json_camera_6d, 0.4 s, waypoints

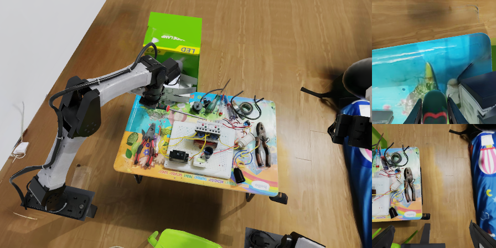R 397 23 548, 11 0 99, 98 17 -11, 92. L -144 -84 926, -23 28 93, 32 -88 35, 30. Camera 814, 0 -48 -88
{"right": {"position": [0.397, 0.023, 0.548], "rotation": [0.172, -0.985, -0.020, 0.979, 0.173, -0.105], "gripper": 0.092}, "left": {"position": [-0.144, -0.084, 0.926], "rotation": [-0.919, -0.378, -0.114, 0.320, -0.881, 0.348], "gripper": 0.030}}

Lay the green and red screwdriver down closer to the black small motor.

{"right": {"position": [0.397, 0.023, 0.547], "rotation": [0.172, -0.985, -0.021, 0.979, 0.173, -0.105], "gripper": 0.092}, "left": {"position": [-0.139, -0.071, 0.938], "rotation": [-0.916, -0.381, -0.128, 0.317, -0.881, 0.352], "gripper": 0.000}}
